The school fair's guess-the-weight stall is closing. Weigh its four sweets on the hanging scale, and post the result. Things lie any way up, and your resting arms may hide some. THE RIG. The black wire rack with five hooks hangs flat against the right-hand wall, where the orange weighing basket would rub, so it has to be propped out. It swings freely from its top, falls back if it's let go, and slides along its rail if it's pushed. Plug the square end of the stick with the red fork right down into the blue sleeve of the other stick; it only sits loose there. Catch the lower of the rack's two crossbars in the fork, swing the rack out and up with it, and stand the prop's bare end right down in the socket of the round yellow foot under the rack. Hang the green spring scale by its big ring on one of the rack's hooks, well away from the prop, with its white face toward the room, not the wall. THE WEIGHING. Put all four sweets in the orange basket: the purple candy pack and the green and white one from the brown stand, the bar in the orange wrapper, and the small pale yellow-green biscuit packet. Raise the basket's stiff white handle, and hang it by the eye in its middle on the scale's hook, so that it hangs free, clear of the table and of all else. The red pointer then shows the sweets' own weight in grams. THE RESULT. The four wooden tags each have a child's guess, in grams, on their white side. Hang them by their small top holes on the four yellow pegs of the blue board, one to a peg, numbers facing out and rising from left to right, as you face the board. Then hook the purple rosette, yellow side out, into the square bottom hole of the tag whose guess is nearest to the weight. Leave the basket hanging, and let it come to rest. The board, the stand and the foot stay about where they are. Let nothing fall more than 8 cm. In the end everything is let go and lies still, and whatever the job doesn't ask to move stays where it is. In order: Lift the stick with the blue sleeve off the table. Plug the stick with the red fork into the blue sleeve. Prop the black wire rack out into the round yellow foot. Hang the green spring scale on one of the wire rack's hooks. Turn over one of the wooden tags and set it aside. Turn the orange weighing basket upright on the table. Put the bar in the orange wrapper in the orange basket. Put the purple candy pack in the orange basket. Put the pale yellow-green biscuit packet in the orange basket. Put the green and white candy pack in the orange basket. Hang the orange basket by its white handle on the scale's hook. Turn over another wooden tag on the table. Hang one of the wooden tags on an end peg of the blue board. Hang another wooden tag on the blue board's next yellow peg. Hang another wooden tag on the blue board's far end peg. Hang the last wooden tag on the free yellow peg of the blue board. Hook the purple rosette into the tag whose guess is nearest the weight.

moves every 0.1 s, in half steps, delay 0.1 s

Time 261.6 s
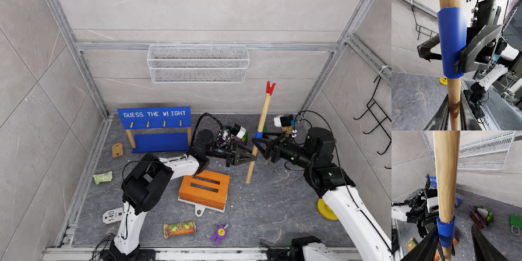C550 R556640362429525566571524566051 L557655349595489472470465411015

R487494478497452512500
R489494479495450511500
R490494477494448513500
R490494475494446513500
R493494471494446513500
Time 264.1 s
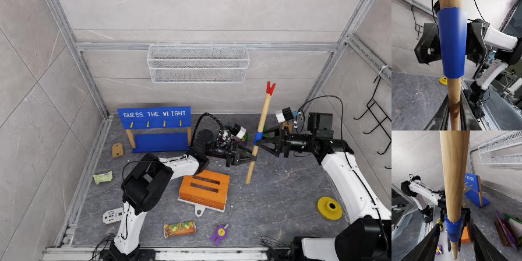C550 R554639358404517524529536589051 L557654349595489472470465411015

hold
R494500500
R488502499
R487502501
R489500503
R488500505
R492502506503500497460
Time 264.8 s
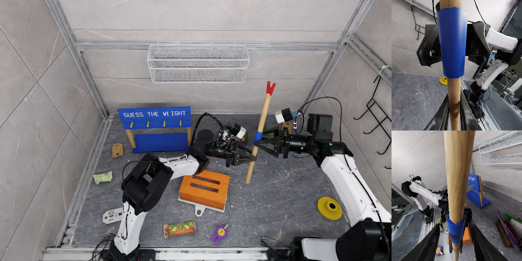C550 R553639357404516524528536589051 L557654349595489472470465411015

R493502504503500497460
R495502505503500497466
R495500505501500498479
R495500505501500498479
R495502505501500498479
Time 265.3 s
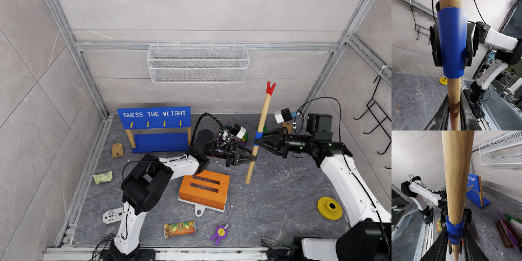C550 R553639357404516524528536589021 L557654349595489471470466411015

R495500505
R495500505
R497500505
R497502503
R499502504
R499504502
R499504502
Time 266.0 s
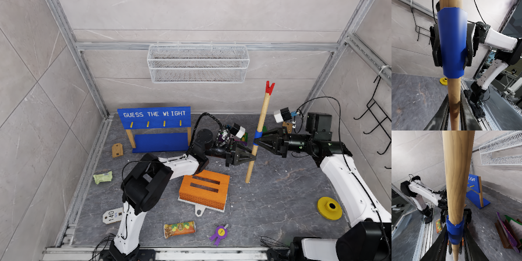C550 R552638358404516524528535589021 L557654349595489472470466411015

hold
R499504502 L504502499
hold
R499504502
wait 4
L502502501499500502524
L502502501499500502524
L502500499499500502520
R507494496 L494504498
R508490494 L468508510
R508492494 L446510517
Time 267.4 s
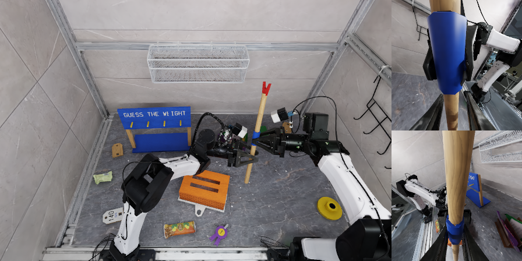C550 R551640359405518524529536589021 L558654349596489473471465411038

R504490493 L422514521502498501500
R504490493 L405520522502496501500
R500492492 L430518508
R507498496498506499490 L460510496
R515508500493514496490 L483508485502508499500
